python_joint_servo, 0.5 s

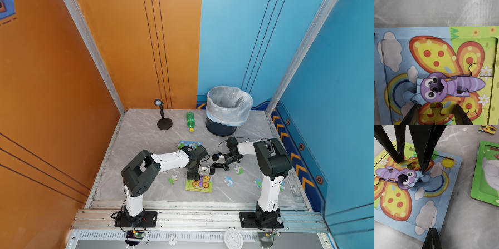R joints 14 115 57 -31 -55 -89, 271 -92 19, -20 80 -57, 97 24 0, 0. L joints -50 108 67 -39 10 46, 213 1 28, -3 -26 -97, -99 12 -1, 39. Camera -122 48 897, 64 1 -77, 1 -100 -1
right.servo_j([0.251, 2.011, 0.995, -0.540, -0.968, -1.556])
right.gripper.move(0.000)
left.servo_j([-0.879, 1.878, 1.177, -0.684, 0.180, 0.802])
left.gripper.move(0.039)

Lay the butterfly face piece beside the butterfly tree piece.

right.servo_j([0.250, 2.020, 0.986, -0.550, -0.908, -1.558])
left.servo_j([-0.880, 1.886, 1.160, -0.667, 0.178, 0.794])
left.gripper.move(0.035)
